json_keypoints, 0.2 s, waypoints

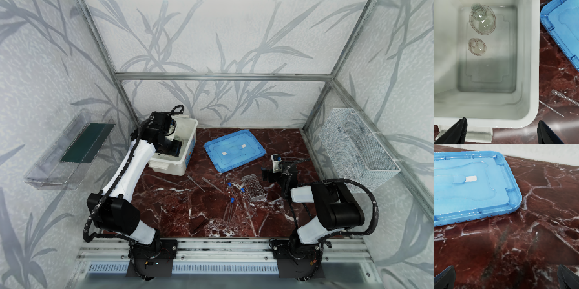R 381 -260 64, 86 16 -48, 21 -98 5, 95. L 360 244 246, 47 -3 -88, -18 -98 -6, 66. Camera -144 33 884, 64 0 -77, 0 -100 0
{"right": {"points": [277.3, -278.5, 121.7, 368.6, -203.4, 60.7, 392.5, -315.9, 66.5]}, "left": {"points": [303.8, 248.0, 351.7, 352.2, 202.1, 243.1, 368.0, 286.4, 248.5]}}

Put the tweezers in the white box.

{"right": {"points": [277.3, -278.5, 121.8, 368.7, -203.4, 60.9, 392.5, -315.9, 66.7]}, "left": {"points": [268.5, 237.1, 350.1, 306.7, 186.4, 239.7, 330.4, 268.5, 243.2]}}
